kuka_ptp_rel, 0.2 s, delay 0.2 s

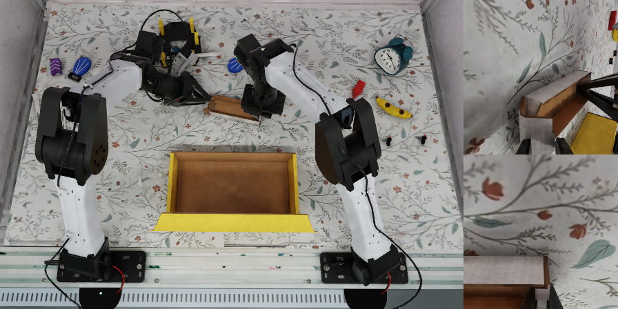R joints 30 138 116 -73 -3 43, 383 -71 17, -7 0 -100, -21 -98 2, 8. L joints -12 129 89 -34 51 -12, 421 79 41, 1 -80 -60, -15 -59 79, 18. Camera -6 11 867, 31 -1 -95, 1 -100 1

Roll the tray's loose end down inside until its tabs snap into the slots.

R: PTP_REL {A1 -0.05, A2 -0.02, A3 0.01, A4 0.16, A5 0.27, A6 -0.03}
R: GRIP(1.1)
L: PTP_REL {A1 -1.48, A2 -1.26, A3 -1.39, A4 2.04, A5 -3.44, A6 -2.00}
L: GRIP(23.3)
